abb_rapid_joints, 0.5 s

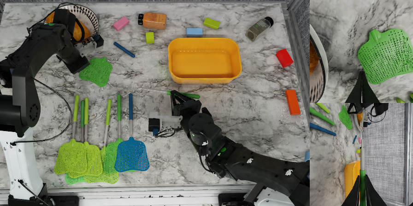R joints 46 79 21 41 22 -74, 301 -76 140, 88 39 -28, 32 -4 95, 12. L joints -6 132 102 -50 5 48, 473 236 14, 15 -11 -98, -82 -57 -6, 0. Camera 6 -4 850, 36 -2 -93, -2 -100 2
T_ROB_R: MoveAbsJ [46.1,79.4,21.3,41.1,21.6,-73.7], vmax, fine, tool0;
T_ROB_R: g_MoveTo 11.8;
T_ROB_L: MoveAbsJ [-6.2,132.0,101.7,-50.2,5.3,48.4], vmax, fine, tool0;
T_ROB_L: g_MoveTo 0.0;

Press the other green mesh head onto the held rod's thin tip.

T_ROB_R: g_MoveTo 0.0;
T_ROB_L: MoveAbsJ [-7.6,130.1,104.0,-57.5,7.4,46.9], vmax, fine, tool0;
